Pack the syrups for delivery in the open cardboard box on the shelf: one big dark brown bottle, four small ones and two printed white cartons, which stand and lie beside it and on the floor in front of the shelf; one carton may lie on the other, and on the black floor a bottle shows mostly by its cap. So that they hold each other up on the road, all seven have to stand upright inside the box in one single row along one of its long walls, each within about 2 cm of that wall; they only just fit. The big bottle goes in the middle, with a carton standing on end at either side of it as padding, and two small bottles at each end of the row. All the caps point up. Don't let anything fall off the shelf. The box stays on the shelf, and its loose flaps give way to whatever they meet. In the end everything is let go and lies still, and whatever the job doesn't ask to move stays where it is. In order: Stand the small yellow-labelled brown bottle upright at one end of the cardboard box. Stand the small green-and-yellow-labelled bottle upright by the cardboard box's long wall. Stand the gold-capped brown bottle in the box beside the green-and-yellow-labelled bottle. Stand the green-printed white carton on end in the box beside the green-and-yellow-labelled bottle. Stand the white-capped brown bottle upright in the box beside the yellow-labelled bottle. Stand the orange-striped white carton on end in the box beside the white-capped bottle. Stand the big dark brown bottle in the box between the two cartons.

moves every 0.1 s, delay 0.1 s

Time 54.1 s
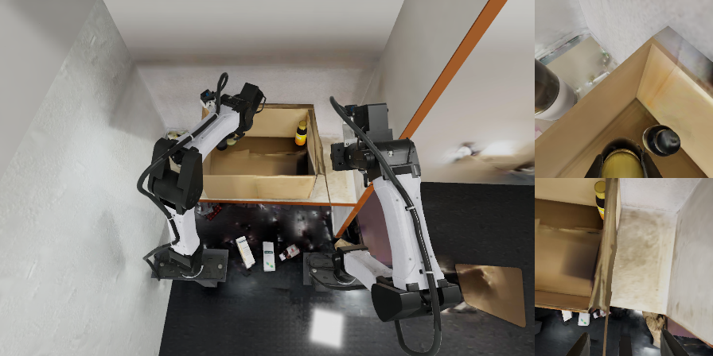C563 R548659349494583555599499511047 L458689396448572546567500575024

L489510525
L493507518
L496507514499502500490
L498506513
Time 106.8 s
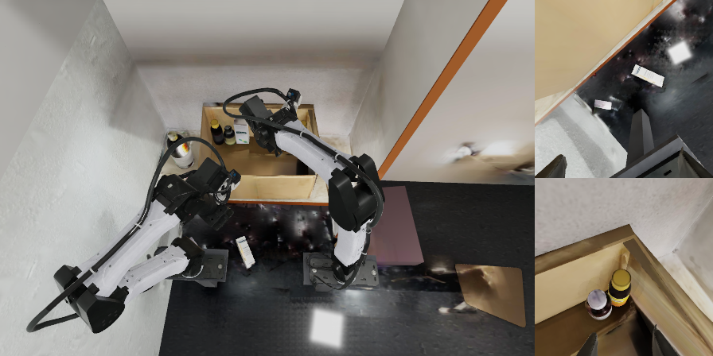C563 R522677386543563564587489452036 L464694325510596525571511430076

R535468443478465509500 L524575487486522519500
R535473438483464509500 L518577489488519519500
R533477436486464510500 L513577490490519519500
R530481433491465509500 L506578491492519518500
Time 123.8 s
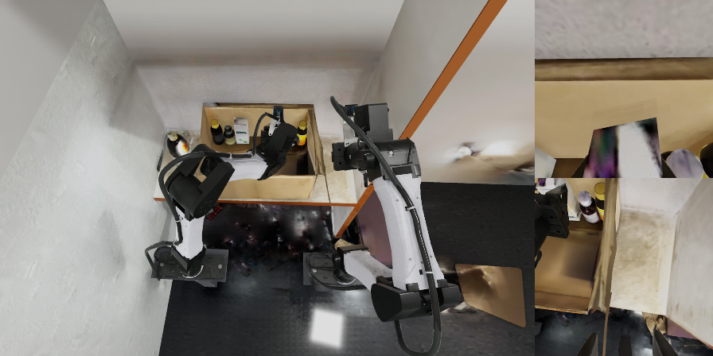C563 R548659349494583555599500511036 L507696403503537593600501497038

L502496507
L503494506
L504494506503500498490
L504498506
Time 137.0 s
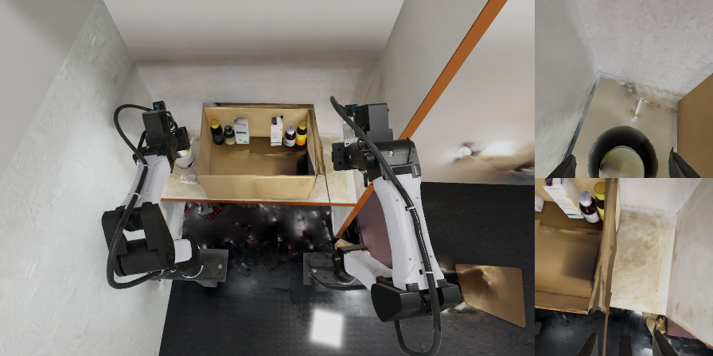C563 R548659349494583555599500511036 L424688386484566573598500522063

L500499500500500500460
L500499500500500500460
L500499500500500500474
L500499500500500500475
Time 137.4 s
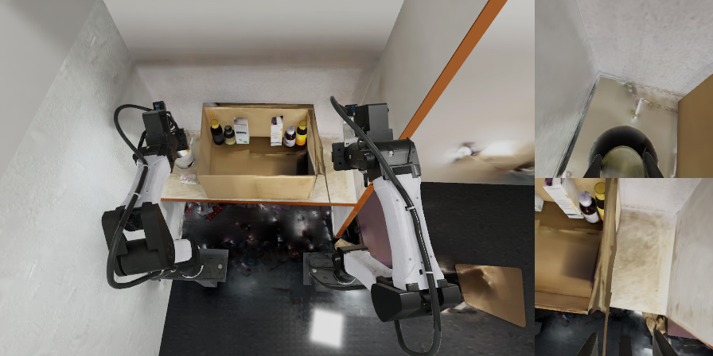C563 R548659349494583555599500511036 L424688386484566573598500522025

L500499500500500500476
L500499500500500500476
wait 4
L500484499
L500468498
L500451499
L499436503506500502490
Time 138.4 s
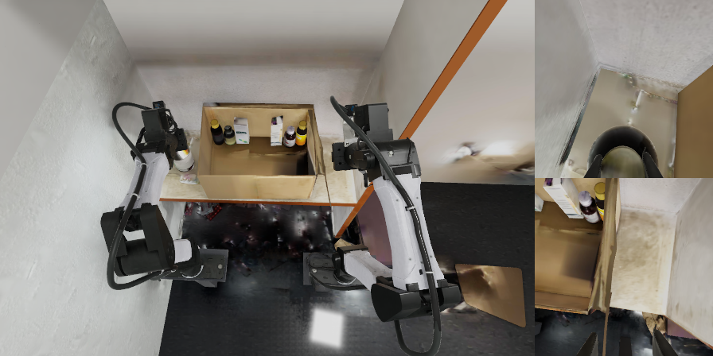C563 R548659349494583555599500511036 L424687383484572568597500523025

L498421509512500503490
L497425515516500503490
L498423513516500503490
L499442508512501503490
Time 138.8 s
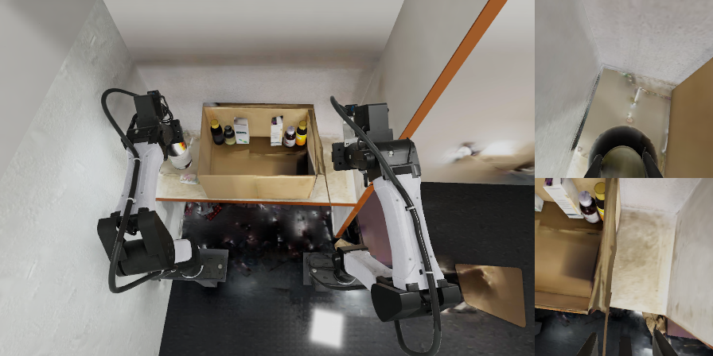C563 R548659349494583555599500511036 L424676382485574566597500522025

L499453508512501503490
L498461509512501503490
L498465508511500502490
L498465508511500502490
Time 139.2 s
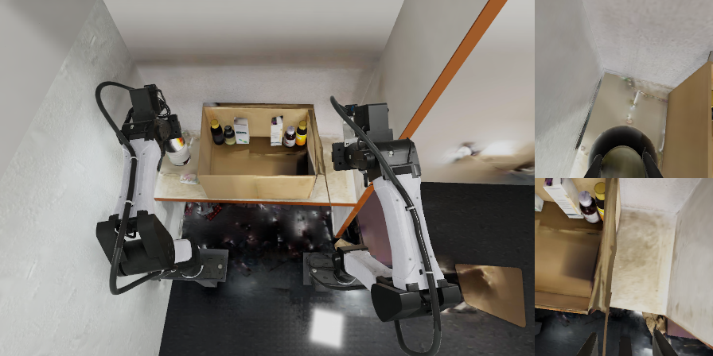C563 R548659349494583555599500511036 L424671382485574566597500522025

L498465508511500503490
L498464509512500503490
L498464509512500503490
L498464509512500502490
L498464508512500502490
L498464509512501502490
L498464509512500503490
L498465508511500503490
L498464508511500503490
L498464509512500502490
L498464509512500502490
L498464509512500502490
L498464509512500503490
L498464509512500503490
L498468507510500502490
L499473505509501502490
L499474504509501502490
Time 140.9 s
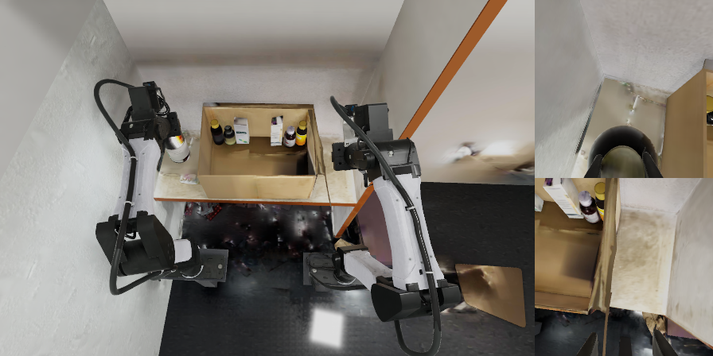C563 R548659349494583555599500511036 L424669383485572568597500522025

L499475504508500502490
L498475504508500502490
L498474504508500502490
L499474504508500502490
L498474504508500502490
L498474504508500502490
L499475504508500502490
L499475504508500502490
L499475504508500502490
L499475504508500502490
L500500500500500500490
L500500500
hold
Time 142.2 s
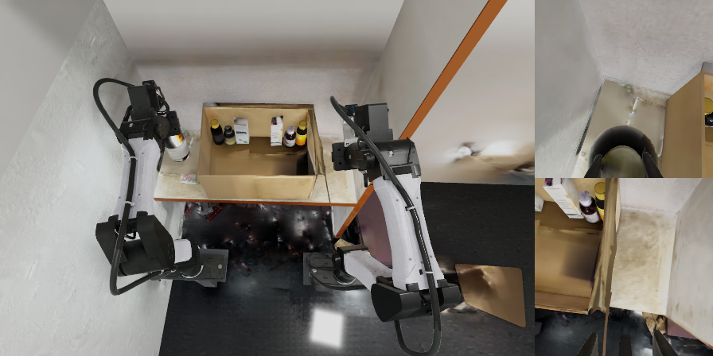C563 R548659349494583555599500511036 L424669383485572568597500522025

L500498501
L500496502
L500496502
L500497501
L500499500
L500500500500500500490
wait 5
L499484503505500501490
L498468505510501502490
L497445505509502502490
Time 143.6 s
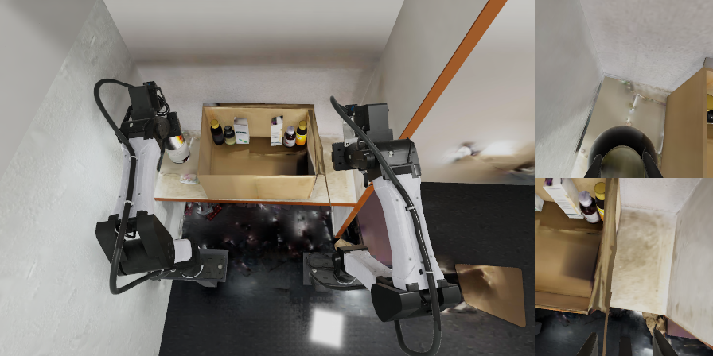C563 R548659349494583555599500511036 L424669383485572567597500522025

L497426504508503502490
L502413504508506502490
L508414505507509502490
L525428503504512501490
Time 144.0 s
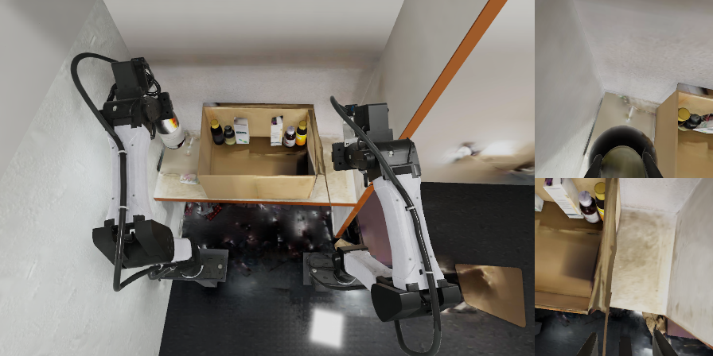C563 R548659349494583555599500511036 L426647384487569571598499519025

L541439503503515501490
L561462503503518501490
L572479502503518501490
L573503500501517500490
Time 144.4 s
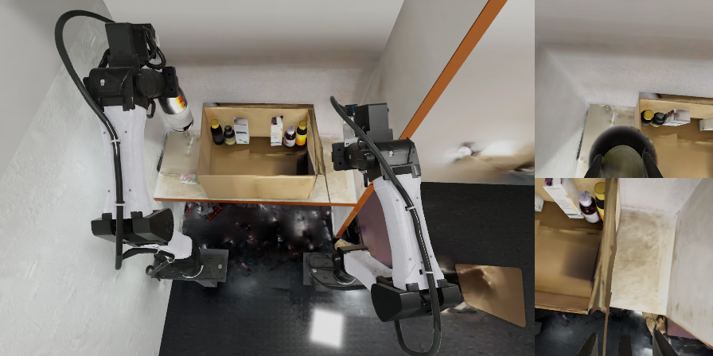C563 R548659349494583555599500511036 L437629383496567574600499506025

L569519499500515500490
L560537501499512501490
L554548497498511502490
L547553495499510502490
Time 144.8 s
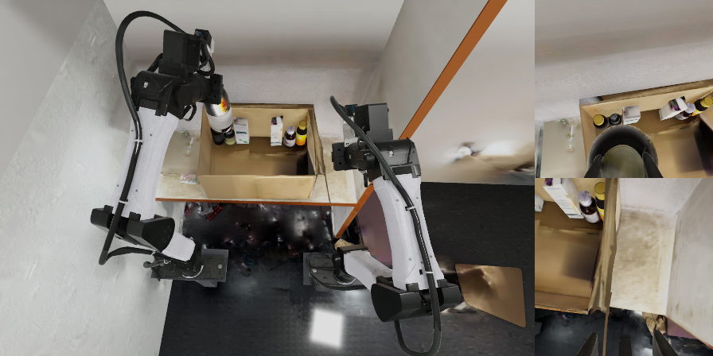C563 R548659349494583555599500511036 L468635385517566573598499478025

L543553496500509501490
L537555498500507501490
L533558501500506501490
L522556505500503501490
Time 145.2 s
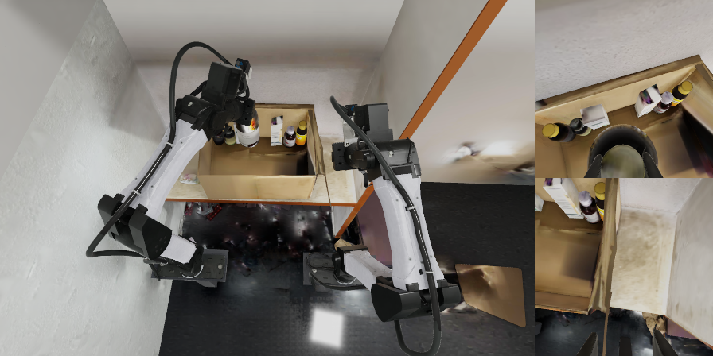C563 R548659349494583555599500511036 L484652385526567570594499466025

L513553509
L503544513499498503490
L497538515498498503490
L494525508498498503490
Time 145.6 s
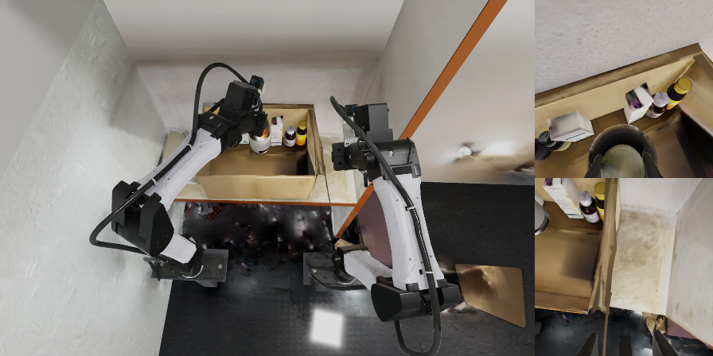C563 R548659349494583555599500511036 L493668389530565569592498461025

L493514504
L493507501
L493506501
L493506501
L493506501
L493506501
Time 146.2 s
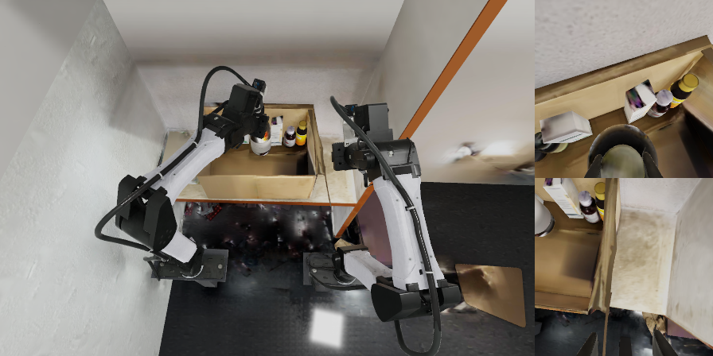C563 R548659349494583555599500511036 L493672390530567568592498461024

L493506501
L493504500
L495501501
L498499501
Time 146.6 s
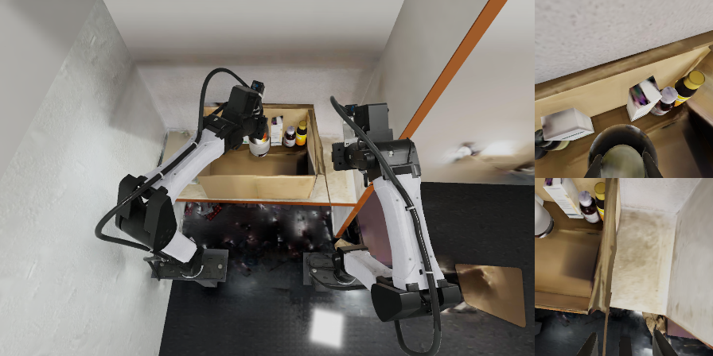C563 R548659349494583555599500511036 L492673390529567568593499462024

L499498500
L499498500
hold
L499498500
L499498500
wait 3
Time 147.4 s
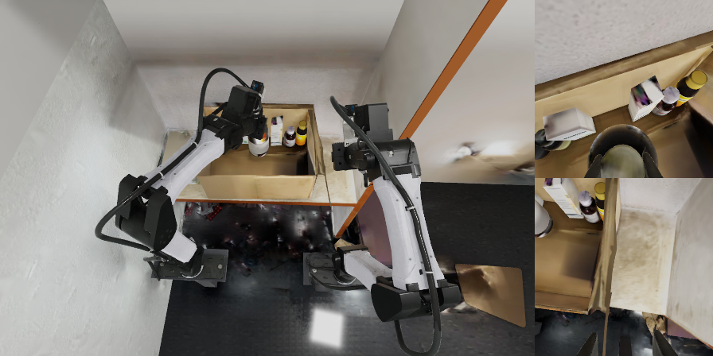C563 R548659349494583555599500511036 L492673390528567568593499462024

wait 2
L499507507
L499515514501500499490
L498525519
L500535519
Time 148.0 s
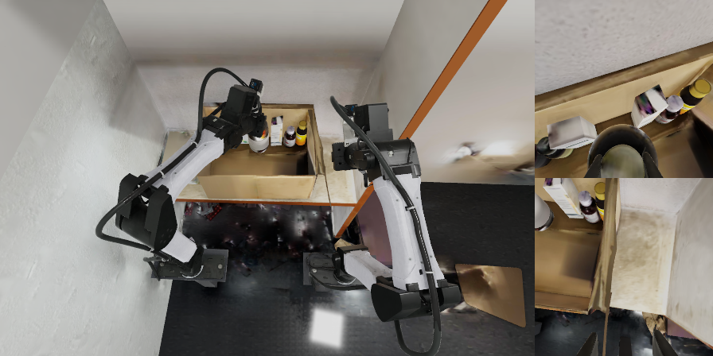C563 R548659349494583555599500511036 L491673394528563572593500464024

L502533510496502501490
L504529508496502501490
L505522508498503500490
L505520510499502499490
